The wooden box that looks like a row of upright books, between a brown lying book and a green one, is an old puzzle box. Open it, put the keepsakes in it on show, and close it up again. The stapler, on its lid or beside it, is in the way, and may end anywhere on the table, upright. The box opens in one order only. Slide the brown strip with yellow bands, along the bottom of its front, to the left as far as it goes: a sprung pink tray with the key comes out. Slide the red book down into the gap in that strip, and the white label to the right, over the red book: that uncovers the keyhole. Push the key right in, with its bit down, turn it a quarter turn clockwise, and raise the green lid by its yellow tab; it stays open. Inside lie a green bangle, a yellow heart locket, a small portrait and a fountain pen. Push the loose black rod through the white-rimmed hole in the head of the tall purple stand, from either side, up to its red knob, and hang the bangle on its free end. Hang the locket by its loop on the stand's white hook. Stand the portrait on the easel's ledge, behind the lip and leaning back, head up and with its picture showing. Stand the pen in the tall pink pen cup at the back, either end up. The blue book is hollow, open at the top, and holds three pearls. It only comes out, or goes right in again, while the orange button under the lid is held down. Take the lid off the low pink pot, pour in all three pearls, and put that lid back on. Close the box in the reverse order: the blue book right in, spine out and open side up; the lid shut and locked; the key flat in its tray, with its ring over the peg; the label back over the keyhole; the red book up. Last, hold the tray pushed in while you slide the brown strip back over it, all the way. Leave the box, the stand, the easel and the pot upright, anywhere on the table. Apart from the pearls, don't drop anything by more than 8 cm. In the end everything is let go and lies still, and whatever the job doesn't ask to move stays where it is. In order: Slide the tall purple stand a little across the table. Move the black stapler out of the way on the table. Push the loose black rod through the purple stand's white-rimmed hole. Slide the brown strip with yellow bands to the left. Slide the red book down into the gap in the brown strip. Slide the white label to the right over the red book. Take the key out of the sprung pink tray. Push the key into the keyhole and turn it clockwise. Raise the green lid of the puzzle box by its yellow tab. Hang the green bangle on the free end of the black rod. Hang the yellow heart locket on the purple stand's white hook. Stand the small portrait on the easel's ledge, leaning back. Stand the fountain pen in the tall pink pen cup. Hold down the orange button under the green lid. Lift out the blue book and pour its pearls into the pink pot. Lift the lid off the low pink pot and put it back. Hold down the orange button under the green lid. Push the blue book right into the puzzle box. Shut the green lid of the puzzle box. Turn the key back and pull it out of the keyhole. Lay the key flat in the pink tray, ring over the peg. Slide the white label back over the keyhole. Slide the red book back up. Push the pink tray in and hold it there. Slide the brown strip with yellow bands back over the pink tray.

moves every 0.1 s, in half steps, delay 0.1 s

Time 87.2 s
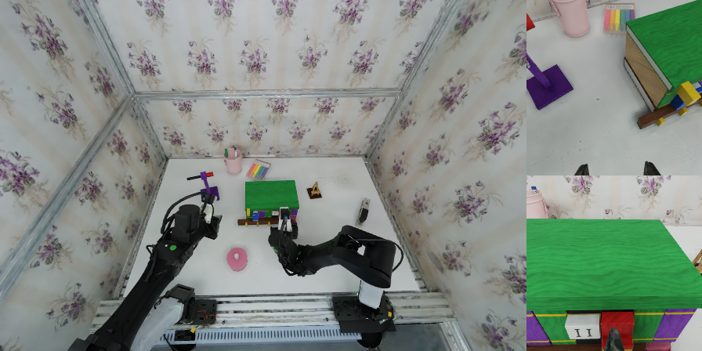C550 R524698363500522598600499500000 L461680351527559576595499467039

R497508507
R495504503
R494500501
R493500499
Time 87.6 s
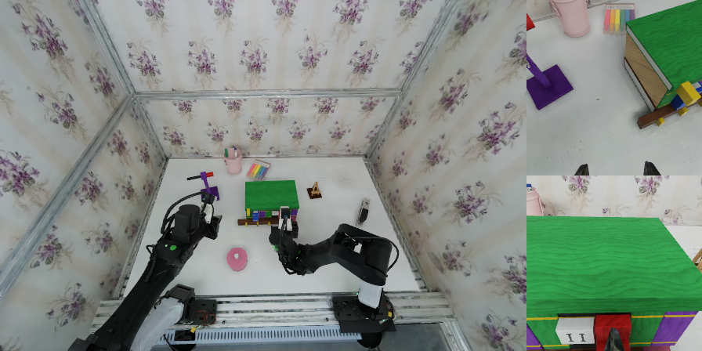C550 R525699364500522598600498500000 L461680351527559576595499467039

R496500499
R496502499
R496502499
R496502499
R496502499
R496502499
